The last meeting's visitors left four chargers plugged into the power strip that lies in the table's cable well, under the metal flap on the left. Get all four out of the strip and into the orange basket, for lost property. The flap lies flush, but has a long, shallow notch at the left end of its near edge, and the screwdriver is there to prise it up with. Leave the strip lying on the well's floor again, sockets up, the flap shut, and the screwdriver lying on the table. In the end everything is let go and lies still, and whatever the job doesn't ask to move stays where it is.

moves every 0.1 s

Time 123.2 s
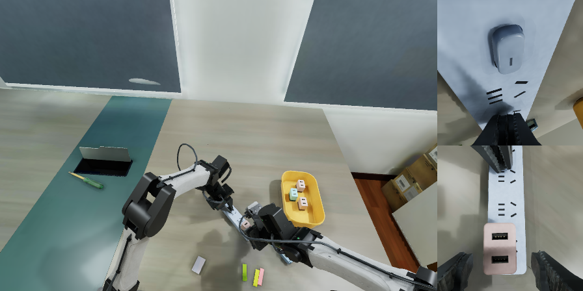C546 R534690334463578551580499560043 L518699356552583479576466556000

R493520509 L467545493498499522500
R491518510 L466545494498499522500
R493511508 L466545493498499522500
R495504506 L466545493497499522500
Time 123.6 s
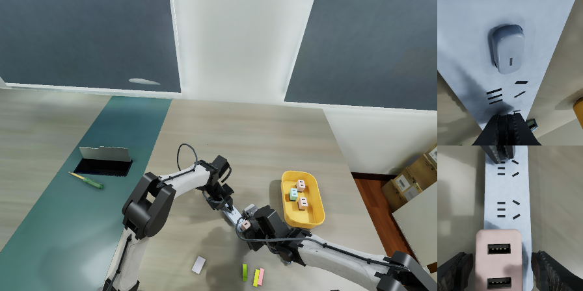C546 R532697336463578551580499560043 L518699356552583479576466556000

R497498504 L466545493498499522500
R498497503 L467545493498499522500
L466545493498499522500
L466545493497499522500
